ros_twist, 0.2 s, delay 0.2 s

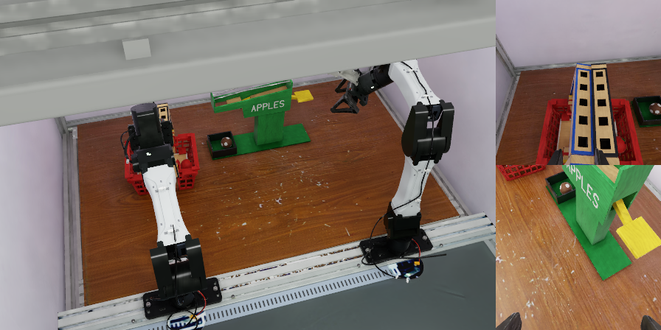R 380 -246 255, 37 60 -71, 86 -51 1, 90. L 328 304 326, 91 -4 -41, -6 -100 -3, 22. Camera -598 311 1164, 65 -19 -74, -27 -96 1

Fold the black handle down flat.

right_twist: {linear: {x: 0.000, y: 0.000, z: 0.000}, angular: {x: 0.00, y: 0.00, z: 0.00}}
right_gripper: {position: 0.090}
left_twist: {linear: {x: -0.057, y: -0.002, z: -0.216}, angular: {x: -0.04, y: 0.05, z: -0.04}}
left_gripper: {position: 0.000}
